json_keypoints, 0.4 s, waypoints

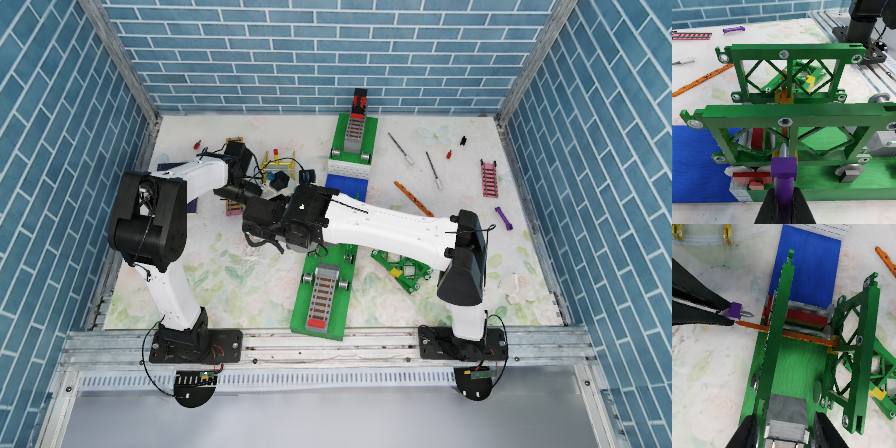R 204 30 208, 53 -10 -84, 1 -99 13, 36. L 289 83 136, -17 -91 -38, -98 19 0, 9. Camera -171 13 890, 49 -3 -87, -1 -100 2
{"right": {"points": [140.5, 42.9, 308.6, 204.2, 58.2, 204.2, 204.6, 2.7, 211.3]}, "left": {"points": [310.1, 191.7, 182.1, 274.7, 85.7, 136.0, 303.5, 80.2, 136.0]}}

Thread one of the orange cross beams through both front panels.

{"right": {"points": [125.2, 58.9, 281.2, 216.3, 70.3, 199.0, 207.0, 15.4, 200.0]}, "left": {"points": [310.4, 191.7, 182.3, 279.4, 84.8, 136.1, 299.1, 81.0, 136.1]}}
